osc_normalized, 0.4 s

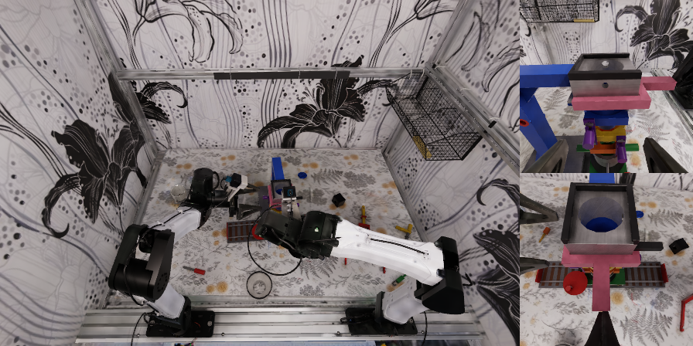R 223 -20 250, 70 4 -71, 7 -100 1, 0. L 319 69 225, 8 -99 -14, -100 -8 -1, 71. Camera -129 58 897, 64 0 -77, -1 -100 -1

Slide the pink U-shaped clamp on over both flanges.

[-0.093, -0.013, 0.007, -0.002, 0.004, 0.000, 1.00, -0.001, 0.002, 0.001, 0.000, 0.000, 0.000, -0.58]
